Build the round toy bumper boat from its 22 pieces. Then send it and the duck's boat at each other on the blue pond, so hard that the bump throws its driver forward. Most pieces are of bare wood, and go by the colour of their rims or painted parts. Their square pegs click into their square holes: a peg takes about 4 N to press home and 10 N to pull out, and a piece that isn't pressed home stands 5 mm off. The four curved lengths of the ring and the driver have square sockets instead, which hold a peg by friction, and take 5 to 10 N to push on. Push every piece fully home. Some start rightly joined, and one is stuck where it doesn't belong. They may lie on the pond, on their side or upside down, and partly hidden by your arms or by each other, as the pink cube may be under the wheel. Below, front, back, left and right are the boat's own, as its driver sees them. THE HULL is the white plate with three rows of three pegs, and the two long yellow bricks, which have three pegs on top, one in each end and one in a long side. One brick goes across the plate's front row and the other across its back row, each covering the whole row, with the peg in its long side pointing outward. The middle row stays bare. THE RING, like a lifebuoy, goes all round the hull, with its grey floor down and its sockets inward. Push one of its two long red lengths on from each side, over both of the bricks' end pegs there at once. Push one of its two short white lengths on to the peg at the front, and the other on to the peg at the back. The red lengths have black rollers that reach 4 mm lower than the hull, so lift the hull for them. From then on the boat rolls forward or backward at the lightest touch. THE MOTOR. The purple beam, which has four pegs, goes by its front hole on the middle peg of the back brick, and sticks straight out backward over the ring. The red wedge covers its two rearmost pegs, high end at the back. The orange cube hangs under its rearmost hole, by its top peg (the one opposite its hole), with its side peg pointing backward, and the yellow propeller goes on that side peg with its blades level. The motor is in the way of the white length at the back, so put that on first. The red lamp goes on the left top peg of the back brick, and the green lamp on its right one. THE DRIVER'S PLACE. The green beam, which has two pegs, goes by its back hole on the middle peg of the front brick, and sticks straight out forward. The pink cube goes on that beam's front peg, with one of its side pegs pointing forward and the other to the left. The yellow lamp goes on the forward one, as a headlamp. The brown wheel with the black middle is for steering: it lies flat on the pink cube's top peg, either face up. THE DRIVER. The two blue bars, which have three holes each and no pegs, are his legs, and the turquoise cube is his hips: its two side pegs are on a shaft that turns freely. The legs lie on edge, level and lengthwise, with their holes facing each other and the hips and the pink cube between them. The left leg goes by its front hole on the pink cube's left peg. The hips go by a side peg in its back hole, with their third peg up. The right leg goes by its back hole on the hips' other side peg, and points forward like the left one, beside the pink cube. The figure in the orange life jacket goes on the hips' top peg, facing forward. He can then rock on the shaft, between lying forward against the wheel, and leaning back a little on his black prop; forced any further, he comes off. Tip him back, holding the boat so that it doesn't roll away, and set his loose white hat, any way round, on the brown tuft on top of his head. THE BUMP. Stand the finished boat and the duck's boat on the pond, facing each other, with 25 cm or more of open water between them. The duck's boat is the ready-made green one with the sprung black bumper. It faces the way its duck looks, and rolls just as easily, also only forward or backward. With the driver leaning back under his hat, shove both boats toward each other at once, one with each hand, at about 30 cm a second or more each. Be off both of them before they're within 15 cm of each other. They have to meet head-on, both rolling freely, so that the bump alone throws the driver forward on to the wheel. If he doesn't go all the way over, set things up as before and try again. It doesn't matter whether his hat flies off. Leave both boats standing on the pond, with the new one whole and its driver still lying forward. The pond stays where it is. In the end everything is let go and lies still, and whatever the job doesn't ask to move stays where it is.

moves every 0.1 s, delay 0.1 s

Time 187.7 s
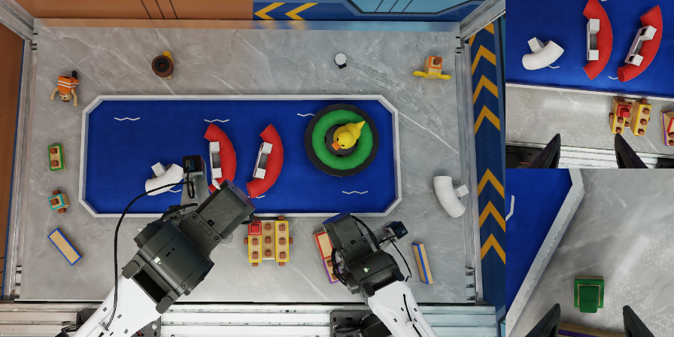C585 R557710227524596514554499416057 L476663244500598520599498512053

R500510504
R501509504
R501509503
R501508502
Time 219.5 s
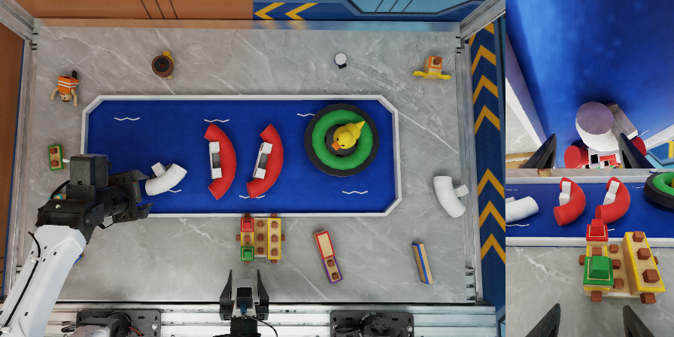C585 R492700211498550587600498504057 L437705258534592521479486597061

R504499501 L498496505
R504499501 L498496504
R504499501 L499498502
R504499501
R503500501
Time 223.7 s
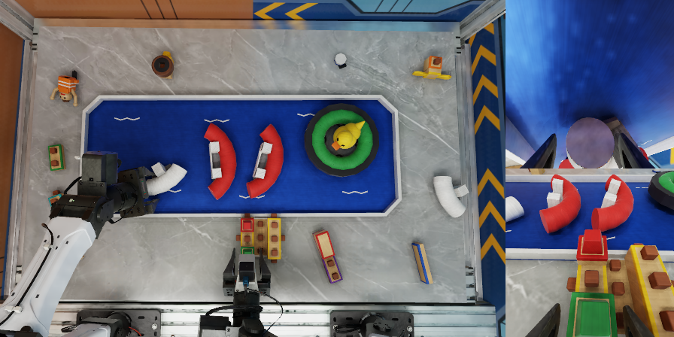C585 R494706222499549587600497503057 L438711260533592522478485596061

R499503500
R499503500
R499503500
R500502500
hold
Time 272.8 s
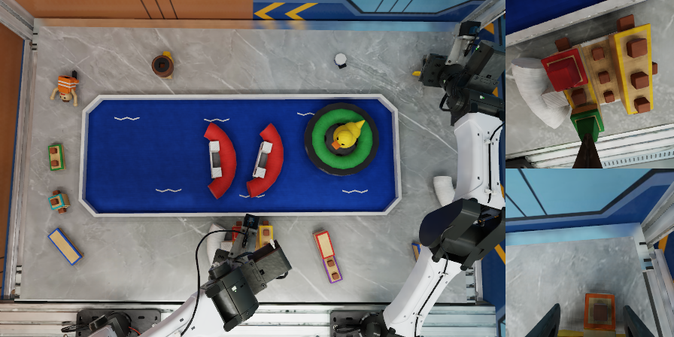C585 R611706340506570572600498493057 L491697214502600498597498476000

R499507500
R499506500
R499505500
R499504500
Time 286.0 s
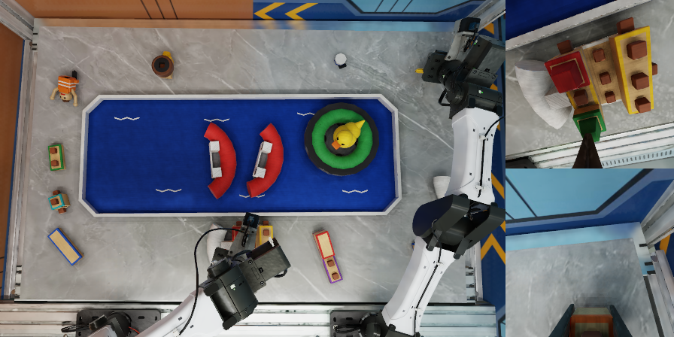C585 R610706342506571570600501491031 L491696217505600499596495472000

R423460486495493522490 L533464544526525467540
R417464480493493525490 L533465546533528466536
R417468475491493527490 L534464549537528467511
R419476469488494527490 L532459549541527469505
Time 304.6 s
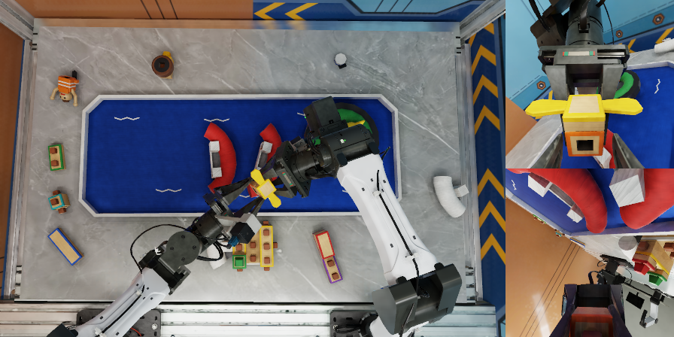C585 R498679259420553473555548432030 L500678258576512563553544428048

hold
hold
hold
L500500500500500500460
L500500500500500500460
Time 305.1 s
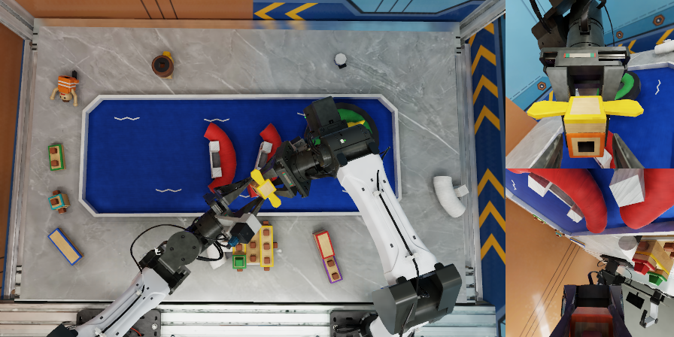C585 R498679259420553473555548431030 L500678258576512564554544428040

L501500499500500500461
L501500499500500500461
L500500500500500500461
hold
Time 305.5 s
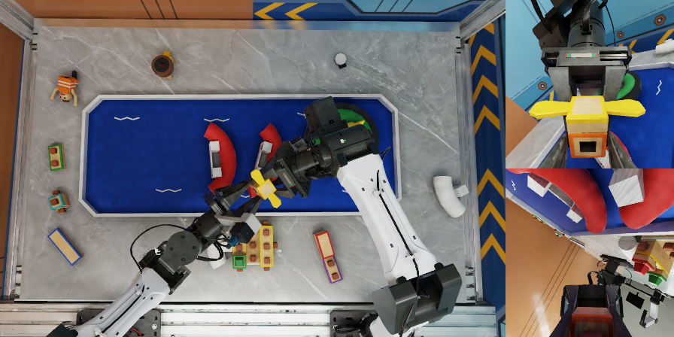C585 R498679259420553473555548432030 L500678258576512564554544428040

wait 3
L500500500500500500514
L500500500500500500509
L500500500500500500509
hold
hold
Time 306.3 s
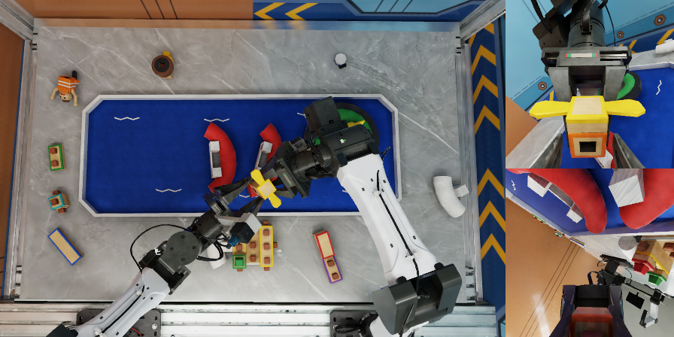C585 R498679259420553473555548432030 L500678258576512564554544428049

hold
L502496498
L505491497
L504490496
L504490495
L499496497
L497501498
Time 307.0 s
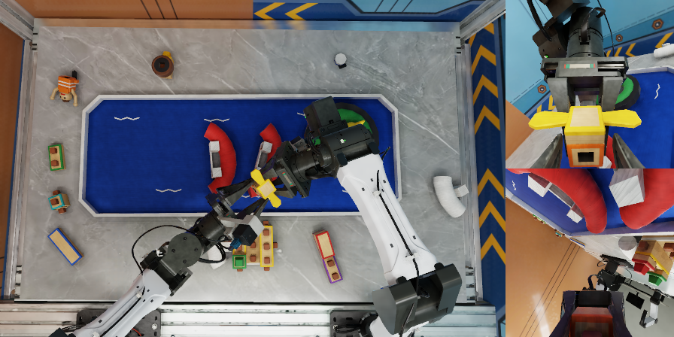C585 R498679259420553473555548432030 L502675257577510563553544428049

L497503499
L497502499
L497503499
L497502499
L497502499
L497503499
L497503499
L497503498
L498503498
L498503498
L497502499
L497502499
L497503499
L497502499
L497503499
L497503499
L497502499
L497503499
L498502498
L498503498
L497503498
L497503499
L497502499
L497502499
L497502499
L497503499499499501460
L498503498499499501460
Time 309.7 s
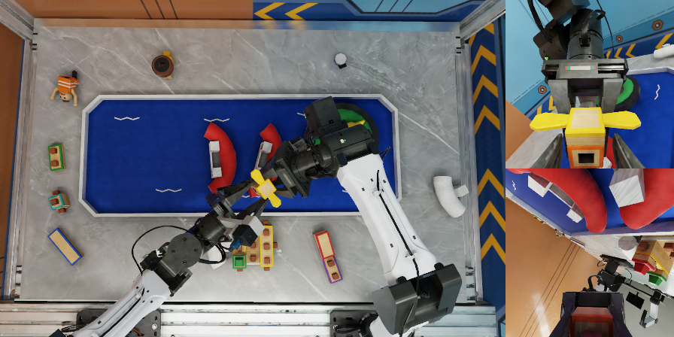C585 R498679259420553473555548432031 L502675257576510564554544428031

L498503498499500501469
L497503498499500501470
L498503498499500501470
L498503498499500501470
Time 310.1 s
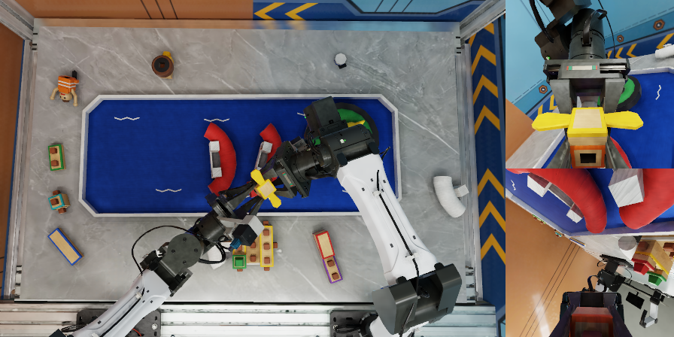C585 R498679259420553473555548432031 L502675257576510564554544428030

L498503498
L498503498
L498503497
L498503498
L498503498
L498503498
L498503498
L498503498
L498503498
L498503498
L498503498
L498503498
L498503498
L499503498
L500503499
L500503499
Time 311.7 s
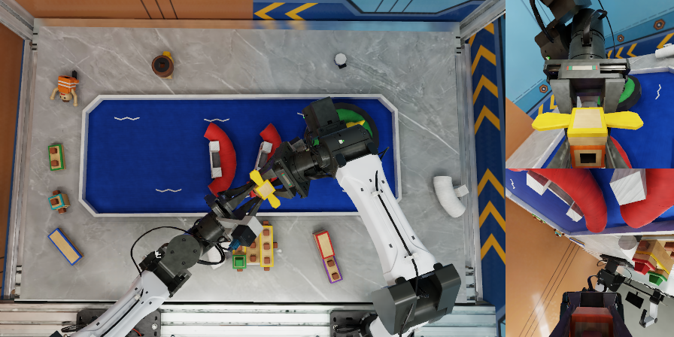C585 R498679259420553473555548432031 L501675257576510564554544428030

L499503500
L499503500
L499503500
L500503499
L500503499
L500503499
L499503500
L499503500
L499503500
R500501499 L500503499
R499501497499500500490 L500503499
R499501496498499500490 L500503500
R499501495 L499503500
R499501495498499499523 L499503500
R499501495498499499523 L500503500
R499501495498499499521 L500503500
R499500495
R498500495
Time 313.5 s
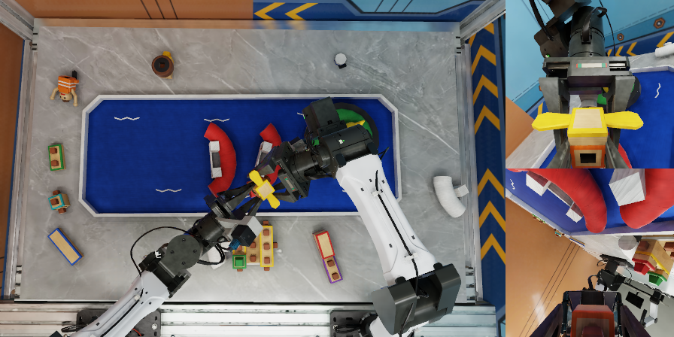C585 R498679259420553473555548432053 L501675257576511564554544428030

R499500496
R508498500
R516495504498500499500
R524489505
R531485507499500498500
R541485496504498496500 L501498500
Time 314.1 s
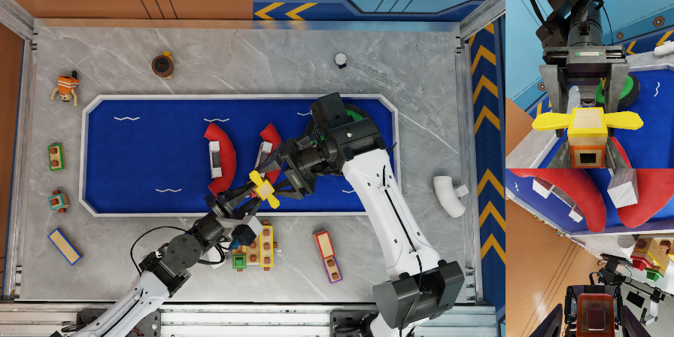C585 R503676262419553474554548431053 L501676257576512564554543428030

R548488483508496493500 L501498500
R551499465514492487500 L500498501
R552502453522488482500 L500498501
R545508442527480477500 L500498501
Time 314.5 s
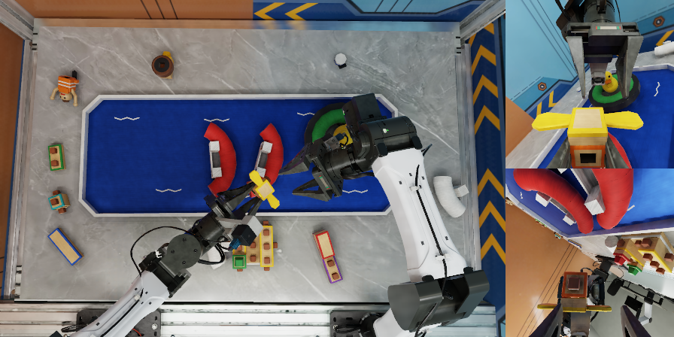C585 R518675256423560476558549435053 L501676257576512564554543428030

R540517441529475474500 L501498500
R538530444529470471500 L501498500
R538538446528467469500 L501498500
R539541453529464468500 L500498501
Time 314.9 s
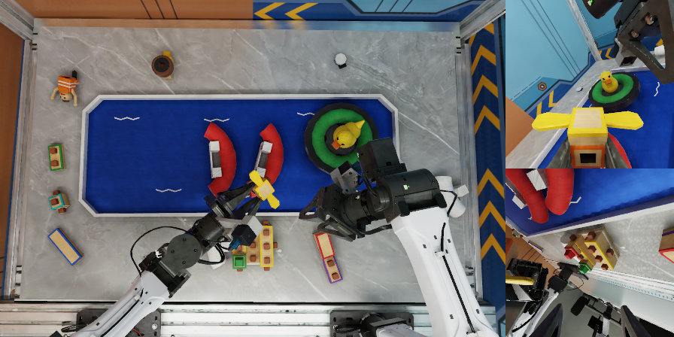C585 R527679237442578477579547459053 L501676257576512564554543428030

R540541460531462468500 L500498501
R536539472532461470500 L500498501
R533536482531461472500 L500498500
R526530495528465477500 L500498500
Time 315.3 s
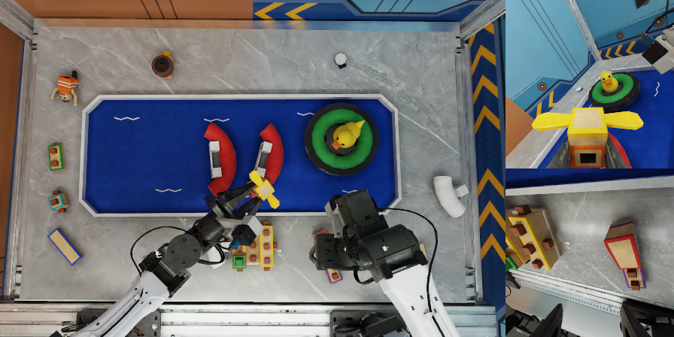C585 R535692219473594482596528503053 L501676257576512564554543428030

R521525502526469480500 L500498500
R515521509520479485500 L500498501
R511520511515486489500 L500498501
R509511513510494493500 L500498500
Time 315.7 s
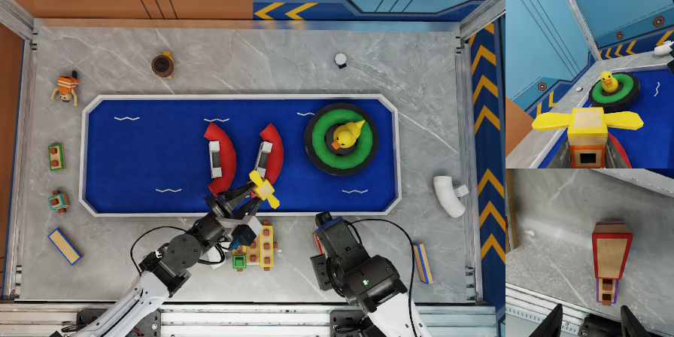C585 R540701215492600494593509536053 L501676257576512564554543428030

R507504511507498496500 L501498500
R505500508506499497500 L501498500
R505500506505499497500 L500498501
R505500505504499497500 L500498501
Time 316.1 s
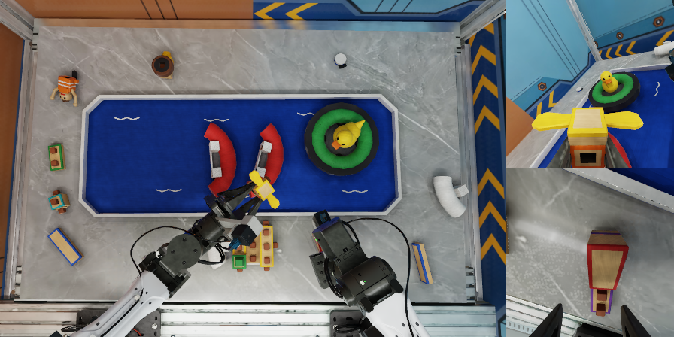C585 R540702217493600497593508537053 L501676257576512564554543428030

R506500505504499497500 L500498501
R506500504504499496500 L501498500
R506500504504498496500 L501498500
R506500504504499496500 L500498500
R506500504504499497500 L500498501
R506500504504499497500 L500498501
R506500504504499497500 L500498500
R506500503503499497500 L501498500
R506500503503499497500
R505500503503499497500 L500498501
R504500502503499497500 L500498501
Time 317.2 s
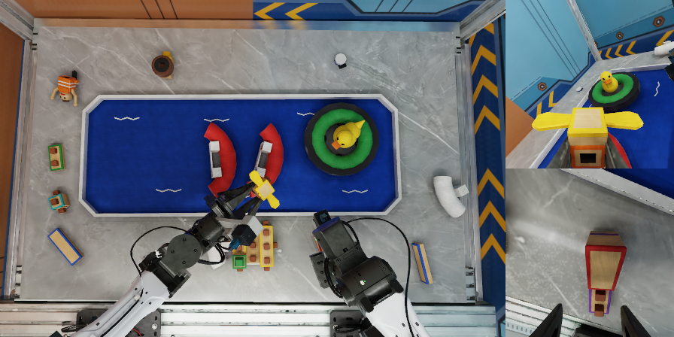C585 R540702217494600498592507538053 L501676257576512564554543428030

R504500502503499497500 L500498501
R504500502503499497500 L501498500
R505500503503500498500 L501498500
R505500502503500498500 L500498500
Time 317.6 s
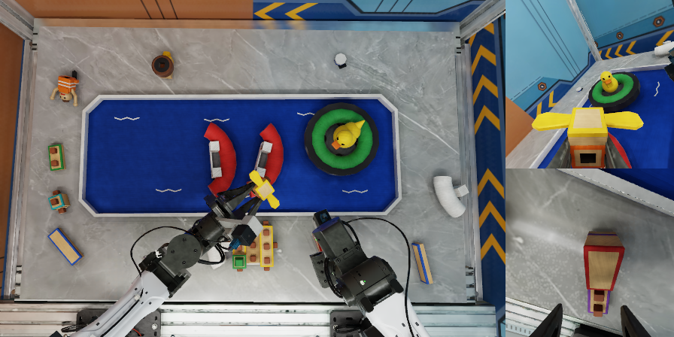C585 R541702217494600498592506538053 L501676257576512564554543428030

R504500502502500498500 L500498501
R504500502502499498500 L500498501
R504499502502499498500 L500498500
R504499502503499498500 L501498500
R503499502503499498500 L501498500
R503499502503500498500
R504499502503500498500 L500498501
R504499503503500498508 L500498501
R504499503503500498508 L500498501
R504499502503500498500 L500498500
R504499502503500498500 L501498500
R504499502502500498500 L501498500
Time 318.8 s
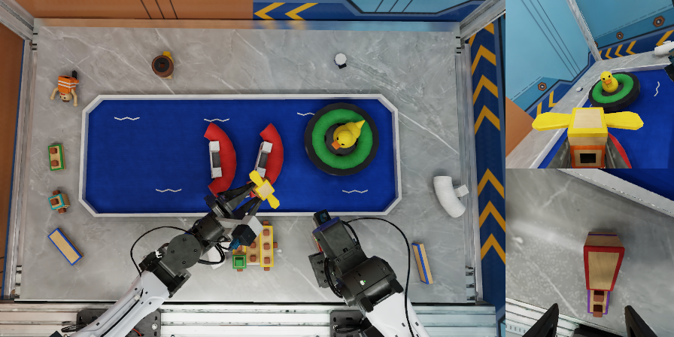C585 R541702217494600498592506538060 L501676257576512564554544428030

R504499502502500498500 L500498501
R507508504503500497500 L500498501
R510516505504500496500 L500498501
R510524504503500495500
R507525505503500496500 L501498500
R504519507503500497500 L501498500
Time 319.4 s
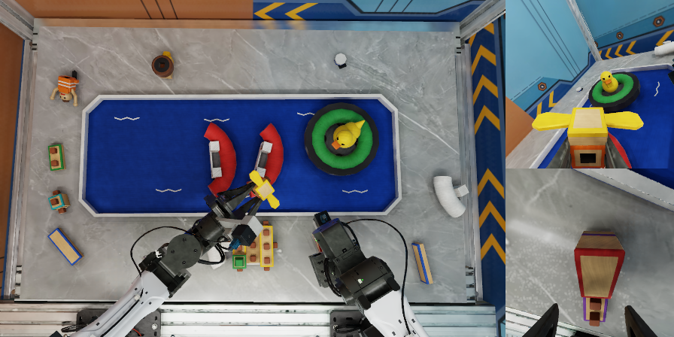C585 R542708216497600498592504538060 L501676257576512564554544428030

R503516508504500498500
R502513508504500498500
R503514505503500498500
R503511504503500498500
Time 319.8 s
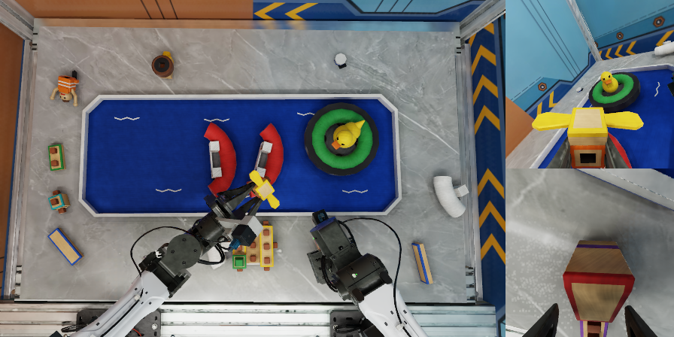C585 R542712217496600499592504538060 L501676257576512564554544428030

R503510504503500498500
R503509504503500498500
R503510503502500497500
R502506502502500498500
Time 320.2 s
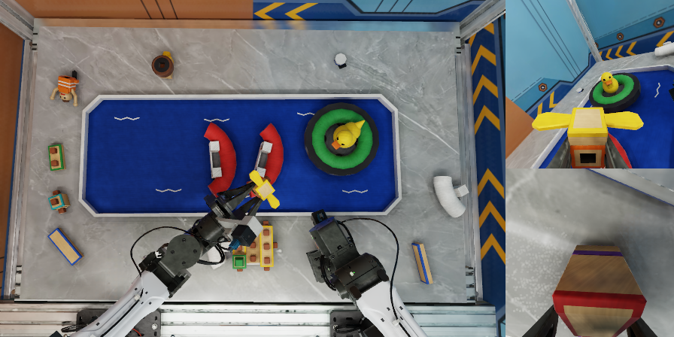C585 R542715217496600500592504538060 L501676257576512564554544428030

R501501503
R502499503
R503499502
R502499503
R502499503
R502499503
R502499503
R502499503
R502499503
R502499503
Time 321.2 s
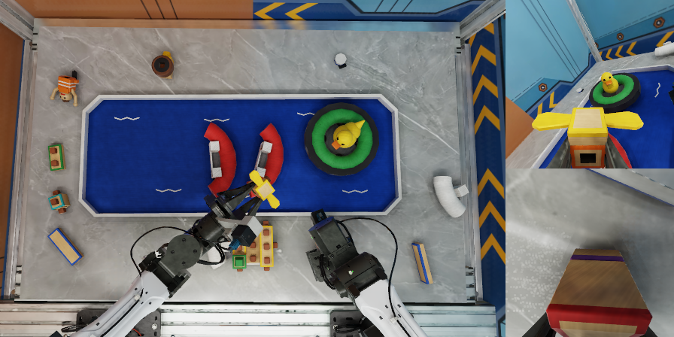C585 R542715217496600500592504538060 L501676257576511564554544428030

R501499502
hold
hold
hold
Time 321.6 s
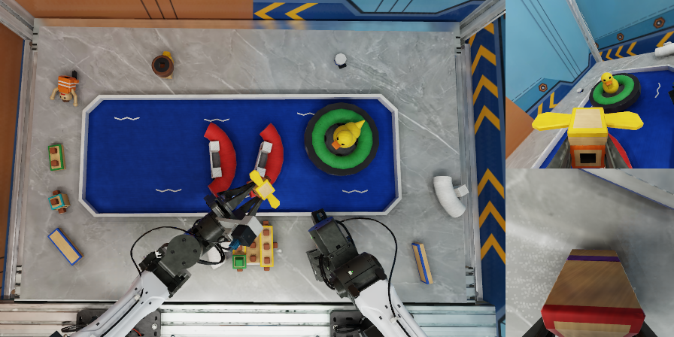C585 R542715218498600501592502538060 L501676257576511564554544428030

hold
R500500501501500500460
R500499501501500501460
R500499501500500501460
R500500500500500501470
